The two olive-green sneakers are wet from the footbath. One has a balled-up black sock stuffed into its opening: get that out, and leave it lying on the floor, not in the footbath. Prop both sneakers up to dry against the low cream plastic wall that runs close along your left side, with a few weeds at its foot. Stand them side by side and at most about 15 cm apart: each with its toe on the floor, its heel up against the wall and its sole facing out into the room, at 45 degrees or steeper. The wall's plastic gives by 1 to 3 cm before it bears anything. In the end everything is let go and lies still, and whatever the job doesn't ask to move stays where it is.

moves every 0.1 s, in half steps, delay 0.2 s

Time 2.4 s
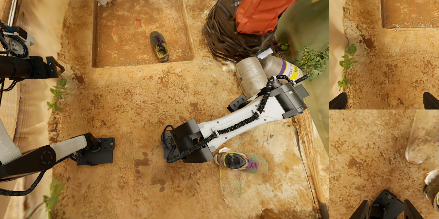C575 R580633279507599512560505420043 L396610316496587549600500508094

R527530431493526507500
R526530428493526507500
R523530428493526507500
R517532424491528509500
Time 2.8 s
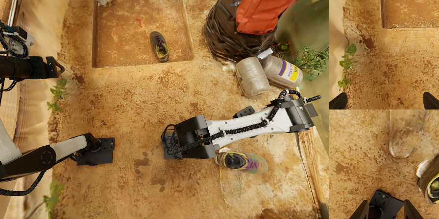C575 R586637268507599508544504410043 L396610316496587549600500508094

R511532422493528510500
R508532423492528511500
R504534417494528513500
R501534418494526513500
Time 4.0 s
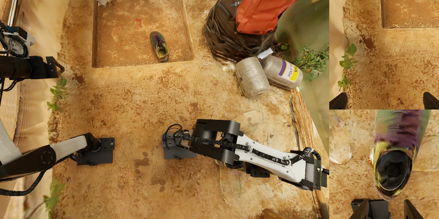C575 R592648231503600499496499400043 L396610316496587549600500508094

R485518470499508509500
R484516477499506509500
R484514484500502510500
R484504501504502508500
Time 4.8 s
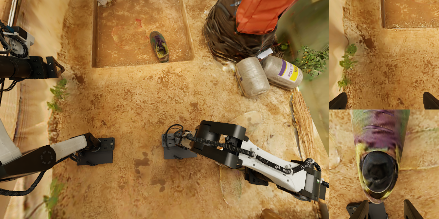C575 R592650225502600497489498401043 L396610316496587549600500508094

R485494511505502506500
R485494511505502506500
R485494511505502506500
R485494511505502506500
R488494511504502505500
R491494509
R497496505
R499496504
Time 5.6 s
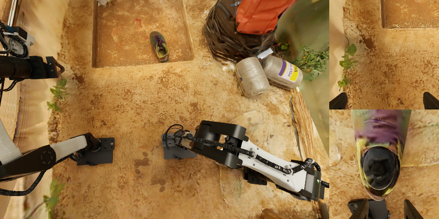C575 R590650226499600499488499401043 L396610316496587549600500508094

R500496503
R500494503
R500494503
R500496503
R500496503
R500496503
R500496503
R500496503
R500496503
R504514508501504496500
R511532512502506494500
R513562516502508494500
R515580518501510496500
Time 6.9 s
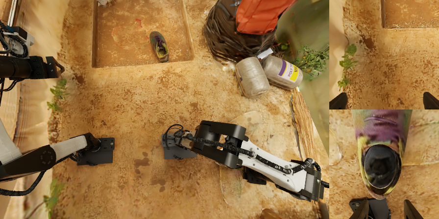C575 R590651227499600500487500401043 L396610316496587549600500508094

R516570511500508493500
R518562505499508492500
R519558501499506492500
R513560502499504494500
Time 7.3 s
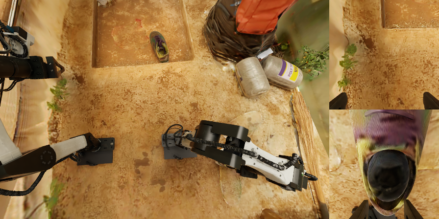C575 R590661230498600502483501401043 L396610316496587549600500508094

R510550502
R510548502
R509546501
R506546502
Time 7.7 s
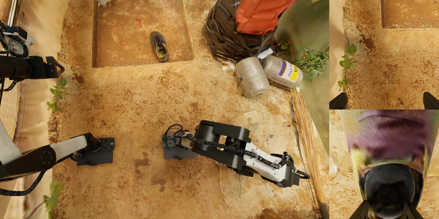C575 R591666230500600501481501402043 L396610316496587549600500508094

R503542502
R500526497499498502500
R494512491498496503500
R494512491498496503460
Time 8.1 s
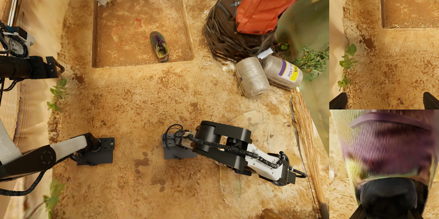C575 R591669230501600501481501402043 L396610316496587549600500508094

R496512492498496503460
R496512495498496503473
R496512495498496503473
R496512495498496503473
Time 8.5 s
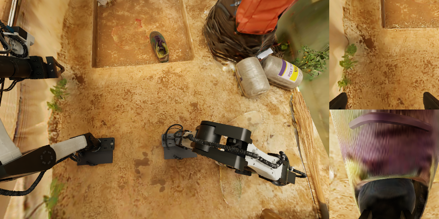C575 R591669230501600501481501402029 L396610316496587549600500508094

R495512494
R495512494
R495512494
R495512494
R495512494
R496512495
R496512495
R496512495
R498512496
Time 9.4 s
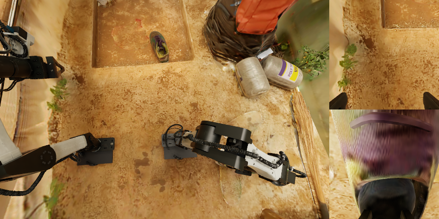C575 R591669230501600501482501402028 L396610316496587549600500508094

R498512496
R498512496
R496512495
R496512495
R497510498
R497510498
R495484497
R496456495
R494420498
R494392501496498502490
R493388524498498499490
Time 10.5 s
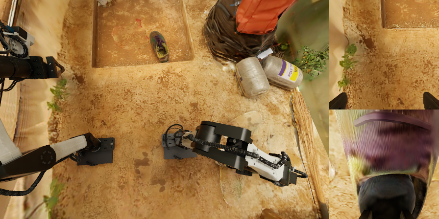C575 R592665230500600501482501402028 L396610316496587549600500508094

R493390544502500494490
R489416571506500495490
R483438586510502497490
R483456593512502496490
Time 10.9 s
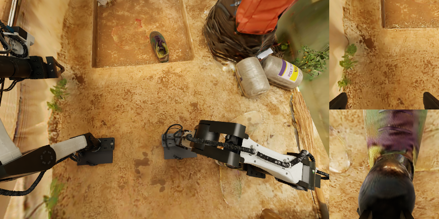C575 R594649234503600500485501401028 L396610316496587549600500508094

R487476596512506496490
R491488594511508495490
R491500594510510497490
R487526584506516502490
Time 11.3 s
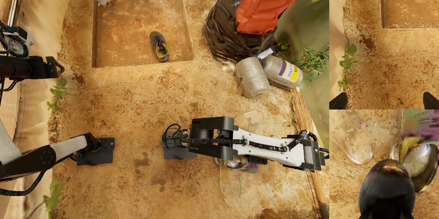C575 R593646249503600505488505401028 L396610316496587549600500508094

R490546574502518504490
R497556567499522502490
R505538545500520497490
R511544540496520495490
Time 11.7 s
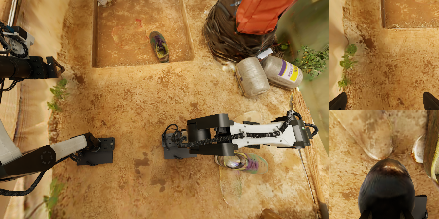C575 R590651262498600506486506401028 L396610316496587549600500508094

R511556540493520495490
R506574551490518498490
R508562537490514498490
R513564531487516494490
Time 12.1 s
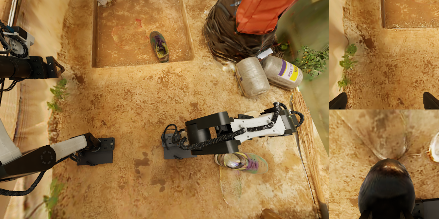C575 R589659270498600506480505402028 L396610316496587549600500508094

R512570528485516490490
R509562521487514491490
R508562516491510491490
R514560505494510491490
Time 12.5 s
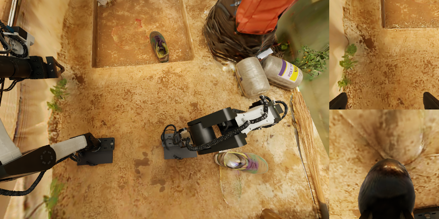C575 R588668277497600501477500403028 L396610316496587549600500508094

R513560499494508491490
R510558497495506494490
R511538498496504492540
R511524498496502492540
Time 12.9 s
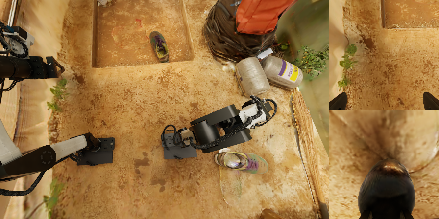C575 R588675277498600500474499403028 L396610316496587549600500508094

R510516497495502494540
R503514495495502497515
R500516493494502498509
R499516492
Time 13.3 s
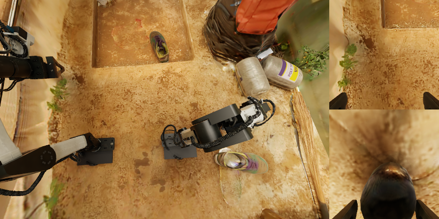C575 R590677278501600500474501404077 L396610316496587549600500508094

R499492492
R500466493
R501432481495500497500
R503400471496498495500
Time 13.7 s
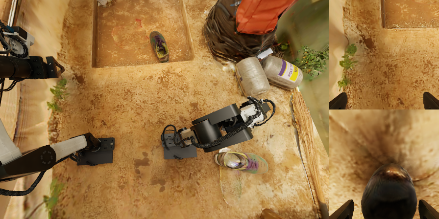C575 R589677278500600500474500404079 L396610316496587549600500508094

R499390438497496490470
R494390411496494488470
R488416396492492490485
R484438401491490491500
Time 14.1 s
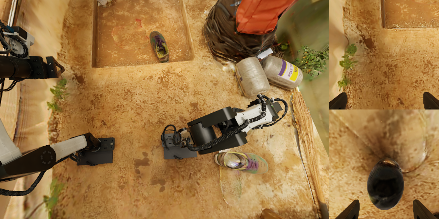C575 R592662272506600502473503404050 L396610316496587549600500508094

R488454409490486493500
R496460409488488489500
R504460407487488484500
R507460410487490481500
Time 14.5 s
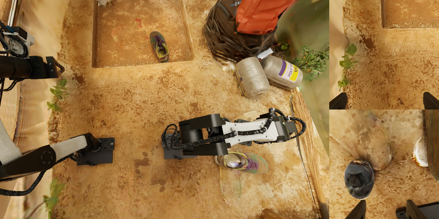C575 R591656257509600500473502404050 L396610316496587549600500508094

R506466409485490480500
R507470407485492480500
R509474406482492480500
R509480411482492480500
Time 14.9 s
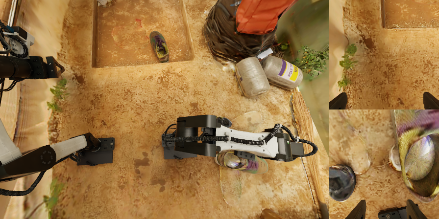C575 R590652243514599497473500404050 L396610316496587549600500508094

R510484419482490480500
R509486428482490480500
R508490440484490481500
R509494460488492486500
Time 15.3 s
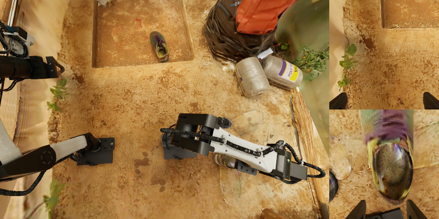C575 R589651230519598492472497404050 L396610316496587549600500508094

R506496467489492488500
R505496472491494489500
R502498470491496489500
R502496472491496489500
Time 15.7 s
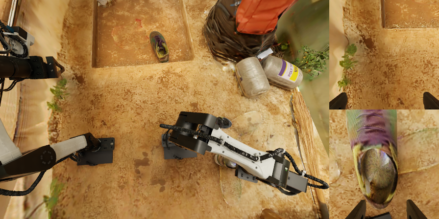C575 R588651225521597489475494403050 L396610316496587549600500508094

R503496475492496487500
R504496476492496487500
R505494482494496488500
R509494491496498492500
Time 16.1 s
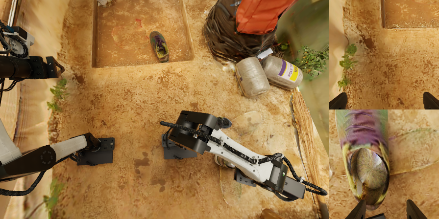C575 R587652221522597487475493404050 L396610316496587549600500508094

R507494500499500494500
R509494501499502494500
R507494500499502494500
R507494497499502494500
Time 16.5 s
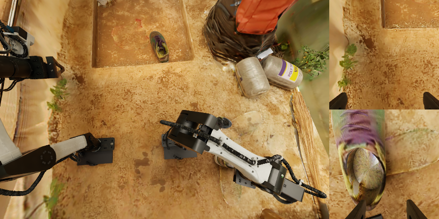C575 R587652221522597487475493404050 L396610316496587549600500508094

R507494497499502494500
R507494497499502494500
R508494499499502494500
R508494499499502494500
R507494497499502494500
R507494497499502494500
R507494497499502494500
R507494497499502494500
R508494499499502494500
R508494499499502494500
R514520500499498494500
R522546501500494493500
R525576503500492493500
R527592504499490494500
R530578499499490494500
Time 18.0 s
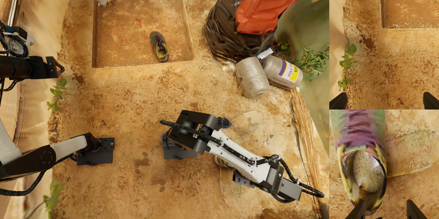C575 R588656221523597488475494403050 L396610316496587549600500508094

R532568496499490492500
R531558495497492490500
R524556497497492490500
R518544498497492493500
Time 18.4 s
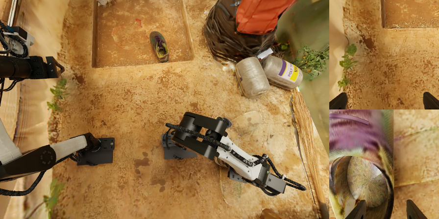C575 R590668221524597489477495403050 L396610316496587549600500508094

R518538498496492495500
R516534499496494495500
R512534501498494496500
R508532503
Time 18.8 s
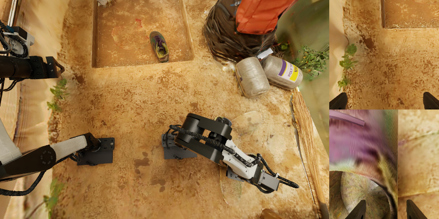C575 R591673221526596489477495403050 L396610316496587549600500508094

R503516495497500500500
R499504487496506499500
R498502489496504502460
R498502489496504502460
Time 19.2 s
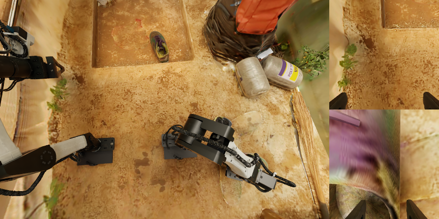C575 R592675221527596488477495403050 L396610316496587549600500508094

R500504493497502500470
R500504497498500499489
R500504497499500502490
R501504498499498502491
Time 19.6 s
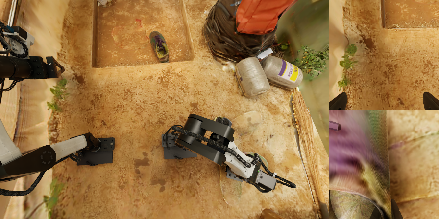C575 R591675220526596487475493403010 L396610316496587549600500508094

R501504498499498502491
R501504498
R501504498
R500504497
R500504497
R500504497
hold
R500504497
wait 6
R513476499499500494491 L511504520506512502500
R526448498500500486491 L521508539513522502500
R526446498500500486491 L521510539512522501500
R535422495499502480491 L529510550516528501500
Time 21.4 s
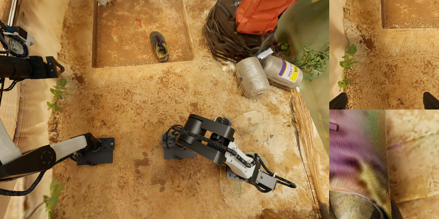C575 R591675220525596487475493403010 L396611318496587550600501506094

R543400494498502474491 L532506559520532502500
R551382494497504469491 L538512568522536503500
R546370501499502467491 L540512572525538503500
R538364512499500470491 L541512578527540504500
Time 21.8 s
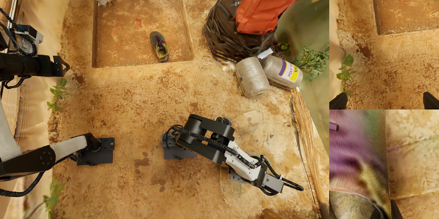C575 R594669219526596487476493403010 L399613323499584554600503497094

R528372520500498473491 L539512574525536503500
R522378542499492477491 L544510577528540505500
R515386559498488482491 L548508578533542506500
R510406556499490484491 L542504566528536505500
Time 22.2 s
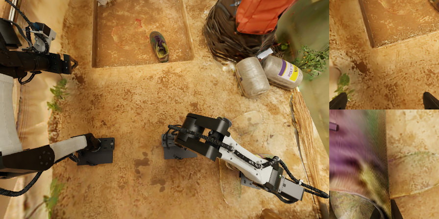C575 R598654218533593485478493403010 L404617333507579561598507480094

R507416563499488484491 L542502562530536506500
R504424571496486485491 L542500562531536505500
R506426578494484484491 L543502557531536505500
R506424582494480481491 L546502557531536505500
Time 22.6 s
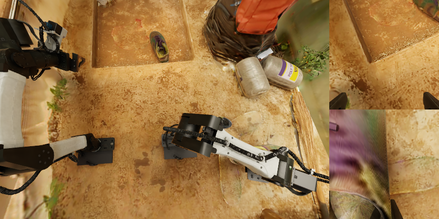C575 R599648229532594490490492401010 L408620341514572568593513466094

R504424578495482479491 L549502556531536507500
R500426576495482479491 L550502554531536507500
R498428579497482480491 L549502552531536507500
R495430580499480480491 L546502549533534506500
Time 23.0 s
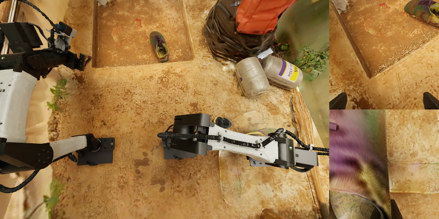C575 R599644243533594493508490401010 L413623348522566572587521455094

R491432582502480480491 L548500546534534507500
R486434583503480478491 L549500544534536507500
R481434582505480479491 L552500541536536508500
R480434581505480479491 L550500540536536508500
